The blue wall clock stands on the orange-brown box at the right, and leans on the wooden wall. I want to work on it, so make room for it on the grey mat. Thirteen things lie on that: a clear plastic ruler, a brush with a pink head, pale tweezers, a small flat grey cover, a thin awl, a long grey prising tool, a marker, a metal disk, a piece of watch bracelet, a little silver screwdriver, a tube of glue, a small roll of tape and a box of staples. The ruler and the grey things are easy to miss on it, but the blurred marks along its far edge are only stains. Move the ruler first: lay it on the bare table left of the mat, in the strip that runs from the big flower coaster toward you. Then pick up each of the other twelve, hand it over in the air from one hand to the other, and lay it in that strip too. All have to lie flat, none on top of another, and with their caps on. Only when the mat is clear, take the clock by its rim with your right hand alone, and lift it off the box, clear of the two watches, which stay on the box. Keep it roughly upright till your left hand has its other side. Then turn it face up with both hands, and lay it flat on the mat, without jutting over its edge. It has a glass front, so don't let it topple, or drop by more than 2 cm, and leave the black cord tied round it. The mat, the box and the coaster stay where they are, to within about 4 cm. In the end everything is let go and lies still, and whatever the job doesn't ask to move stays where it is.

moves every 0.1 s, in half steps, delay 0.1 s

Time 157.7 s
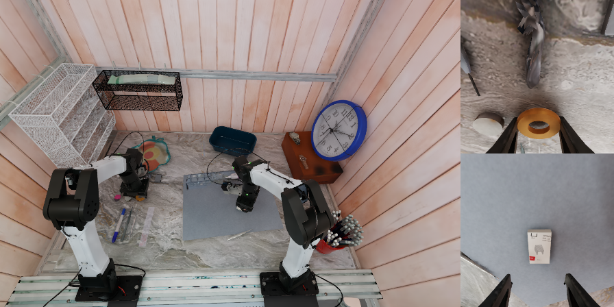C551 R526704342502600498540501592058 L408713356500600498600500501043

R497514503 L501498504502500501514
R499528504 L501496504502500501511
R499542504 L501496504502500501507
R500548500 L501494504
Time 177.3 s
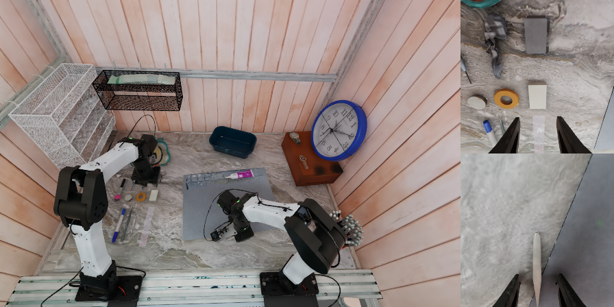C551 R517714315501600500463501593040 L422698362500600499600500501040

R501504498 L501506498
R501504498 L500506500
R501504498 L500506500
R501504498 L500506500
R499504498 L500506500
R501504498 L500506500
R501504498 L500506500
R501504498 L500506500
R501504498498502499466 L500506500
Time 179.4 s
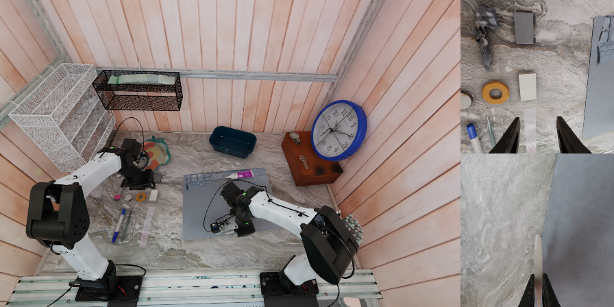C551 R515698317482598499485498599008 L426689356533592521594466498040

R433398554496564586500 L579400502563522424500
R420402562494560594500 L584402499563528424500
R414404567492556600500 L587398496565534425500
R409404570489548605500 L592394499566540427500
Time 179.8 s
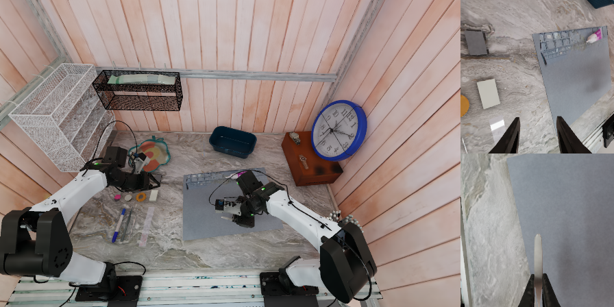C551 R507690324447585504519507598008 L437681353564568535576439479040

R407398577488542609500 L592396497568544428500
R403390585487532611500 L595398494567546434500
R402386587488522609500 L599400489566548438500
R402388587490510601500 L603400488565550446500
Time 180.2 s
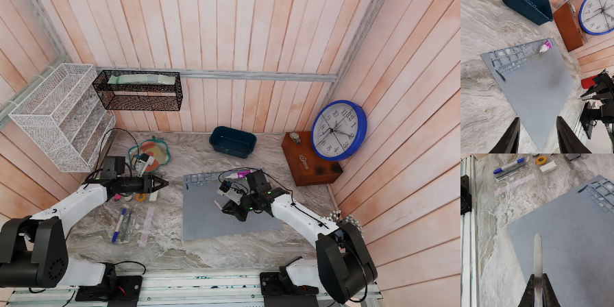C551 R497686331419559508531531590008 L447675352584541535553428456040

R407382584494502594500 L604408486562552449500
R413380577501494585500 L601424489558552456500
R421382565504490580500 L598436486557552460500
R437388546509486569500 L579440485555546466500
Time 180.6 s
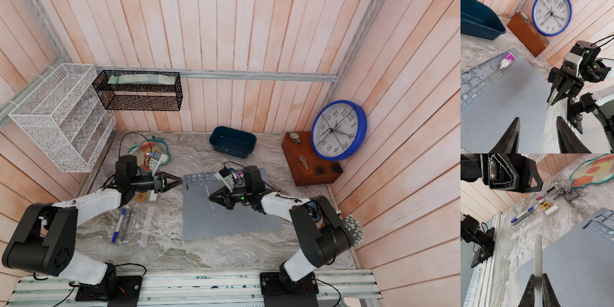C551 R483683343403525505519557580008 L466670351598514516521432430040

R447390533516482561500 L559440484554542472500
R463390521524486548500 L541438487546528478500
R480398513529490535500 L534440491538518484500
R492410506530494525500 L532448488530510490500
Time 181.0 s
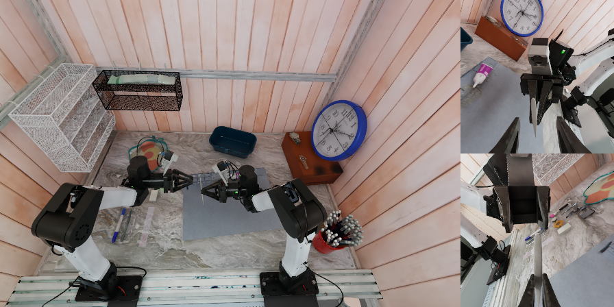C551 R478678345400509500506562578008 L472667351600504506507440420040

R494424507528498518500 L529460492521506493500
R495436509525500515500 L530470496516504494500
R495440511525500513500 L531472501516502494500
R496446507524500511500 L526476503514500496500
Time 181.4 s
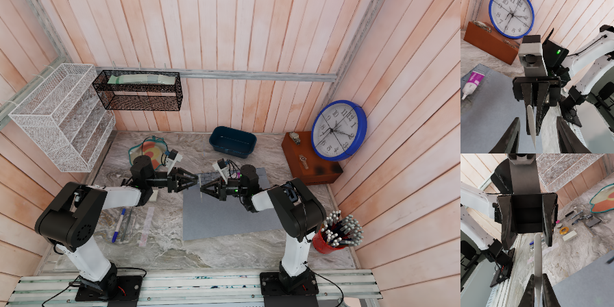C551 R478674346400505499502559580008 L477665349600503502504443418040

R499460504518500509500 L518476503512498495500
R500472500513500506500 L509476505512498495500
R500482500507502504500 L505476505512498495500
R500490500 L505476504512500495500
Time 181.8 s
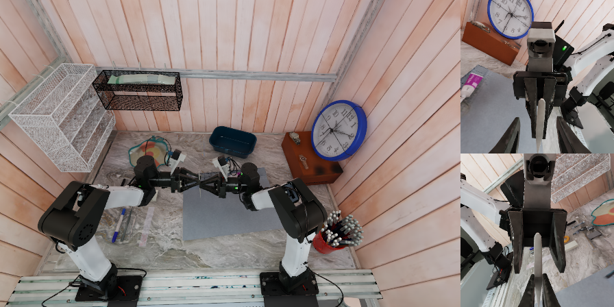C551 R477669346400501498499553585008 L478665350600503503504443418040

L506476502512500495500
L506476502512500495500
R499506502 L504478501511500497500
R499506502 L502484501509500496500
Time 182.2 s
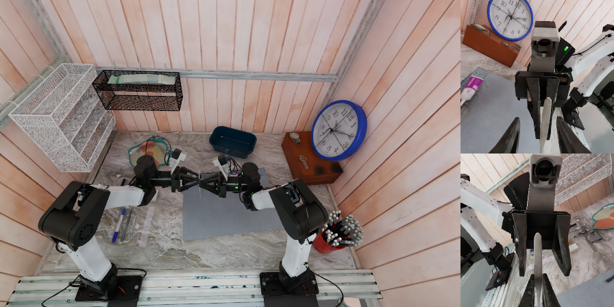C551 R477668346400500498499552585008 L479664350600502503503446416040

R499506502 L500490500
R501506502 L501492498
R501506502
R501506502
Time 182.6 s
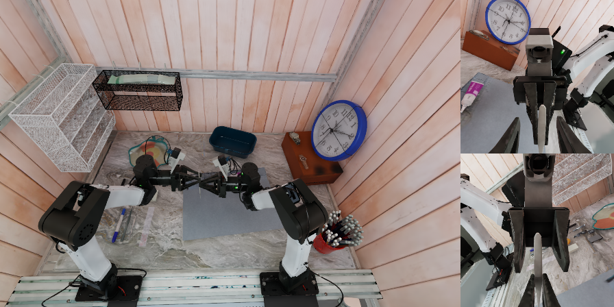C551 R477668346400500499499552585008 L479662350600501503503448414040

R502506501
R500506500
R500506500 L499500498498500501460
R500506500 L499500498498500501460
R500506500 L499500498498500501483
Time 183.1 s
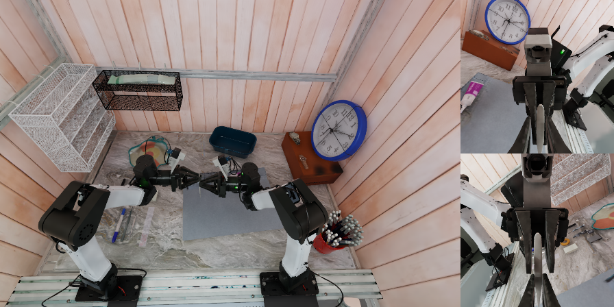C551 R477668347400501499500552585008 L479662350600501502502448414007

R501504498 L498500499498500501494
R501504498 L498500499498500501494
R501504498 L498500499498500501494
R501504498
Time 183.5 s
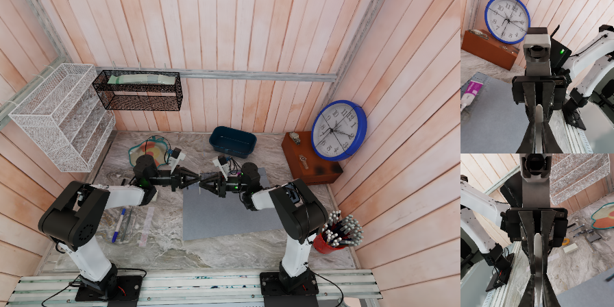C551 R477668347400501499500553585008 L479662350600501502503448415007

R501504498
hold
hold
hold
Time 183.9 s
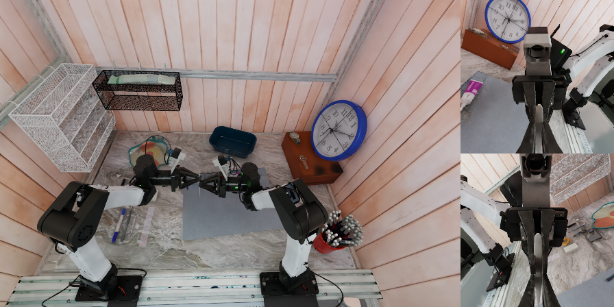C551 R477669346400501499500553585008 L479663350600501502503447415007

R502502501502498499540
R502502501502498499540
R502500501502500501533
R501498502500500500510
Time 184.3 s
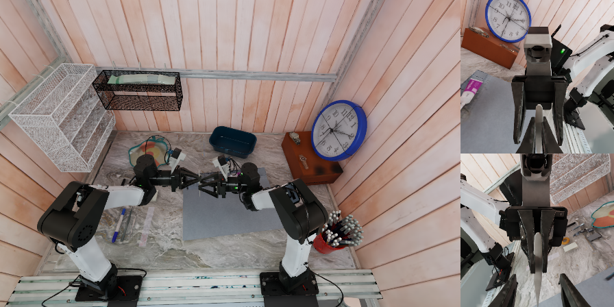C551 R477669346400501499500553585053 L479663350600502502503447416007

R501498502500500500505
hold
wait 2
R514498502 L482498499
R529498502 L461498499
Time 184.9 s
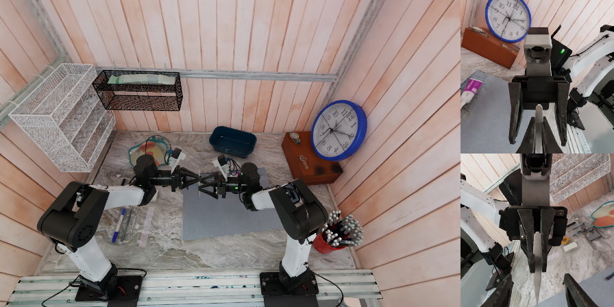C551 R477669346400501499500553585055 L479663350600502502503446416007

R557500512507508491500 L427504494492488506494
R579504521513518485500 L398516487482474513494
R586504533521524471500 L386532476466462524494
R584512543524526459500 L387548472456456531494
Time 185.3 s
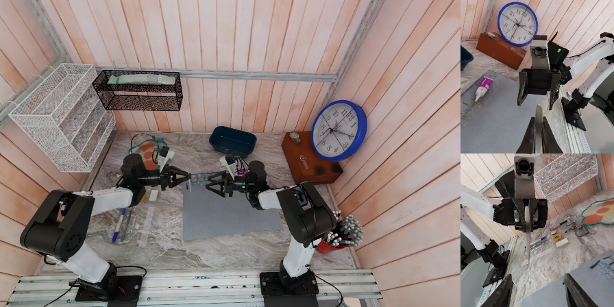C551 R488668350400507507509548587055 L465659350599505515515446417007

R574532554524524446500 L392574471445452540494
R571546566523524436500 L391600467437448546494
R568562569521516421500 L393620461428448556494
R569570565520512410500 L392622457424446563494
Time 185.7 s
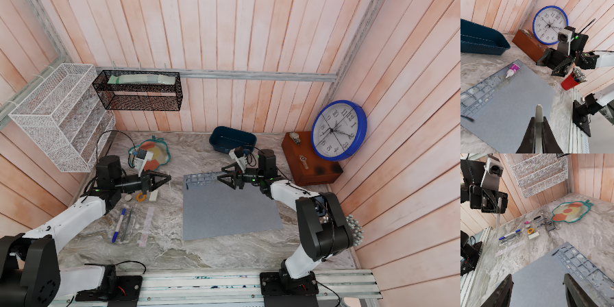C551 R498669362407529523531528591055 L448663347588527539547438438007

R565580562518500399500 L393618451423450574494
R566600559510492391500 L391616444421452579494
R566614552503480388500 L393622438419460585494
R568614546499470387500 L392628434418464589494
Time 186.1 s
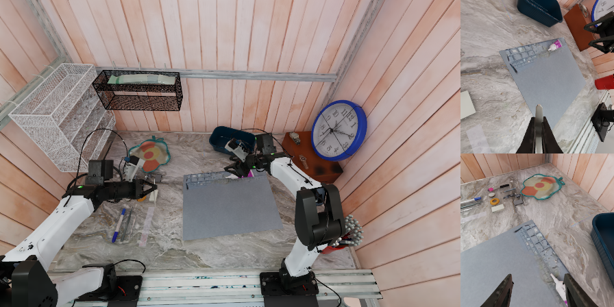C551 R506675377430564530538498593055 L433674344560567544580446473007

R557614533492456390500 L399636432415472592494
R552614523487448392500 L406640429411480593494
R546612505479440398500 L417638435420486583494
R545608488472436402500 L423632441432490572494
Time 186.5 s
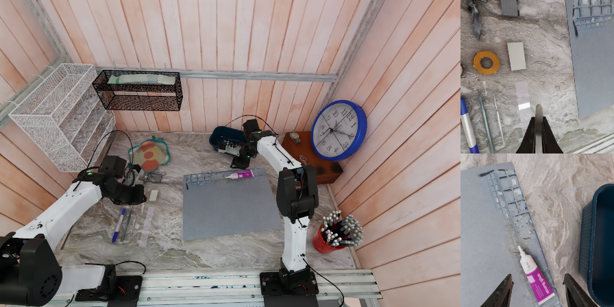C551 R511689388464591520511484598055 L421692338520596518598480497007

R542588470468440416500 L442614448453494549494
R538570461466444428500 L460598459470496531494
R537542452471462450500 L474578466481498515494
R534524455476478466500 L485564471485498508494
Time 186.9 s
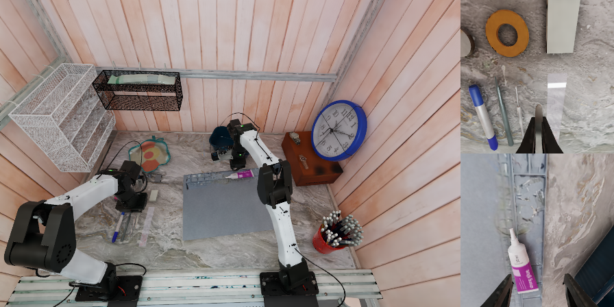C551 R513700390494600505479494598055 L415707334502600503600498501007

R529512458481490480500 L492552477488500505494
R518508472485494487500 L495546476486500504494
R510510478488496490500 L494538471484500504494
R509512482490498493500 L494534469484498504494
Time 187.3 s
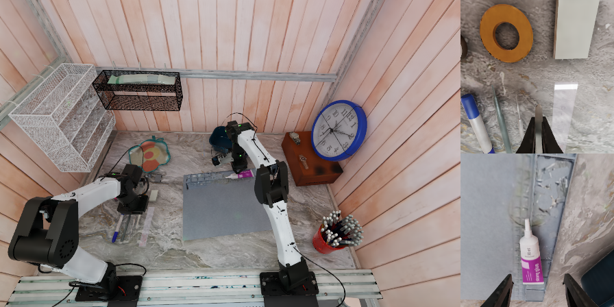C551 R515699387499600502476498597055 L415709336501600505600499501007

R507516481490500493500 L493530465482500503494
R504514487493500496500 L494528463482500503494
R500510492 L495528461482500505494
R497502497 L495528461482500505494
